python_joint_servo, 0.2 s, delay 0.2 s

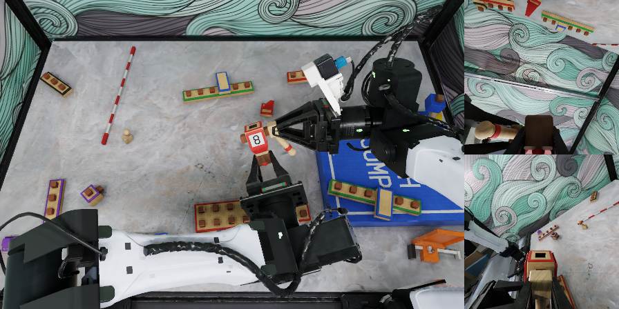R joints 13 87 48 11 -77 10, 289 -72 245, -2 99 -10, 81 -5 -58, 21. L joints -77 112 78 -30 -82 100, 246 -49 203, 98 14 -13, -17 94 -28, 26. Camera -3 7 717, 45 0 -89, 0 -100 0
right.servo_j([0.229, 1.518, 0.846, 0.191, -1.348, 0.175])
right.gripper.move(0.021)
left.servo_j([-1.340, 1.948, 1.361, -0.524, -1.425, 1.754])
left.gripper.move(0.026)

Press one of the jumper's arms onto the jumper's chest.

right.servo_j([0.297, 1.531, 0.829, 0.160, -1.339, 0.177])
right.gripper.move(0.008)
left.servo_j([-1.370, 1.949, 1.401, -0.440, -1.375, 1.795])
left.gripper.move(0.013)
